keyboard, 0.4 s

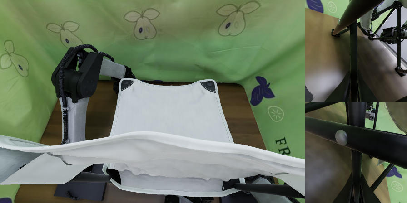R 92 558 19, -21 32 92, 60 -71 38, 13. L -36 573 287, 78 34 -53, -41 -37 -83, 14. Camera 620, -3 86 50, 100 4 0

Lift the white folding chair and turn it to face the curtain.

R> d1 f1 w1 z35 L> a1 f1 z34
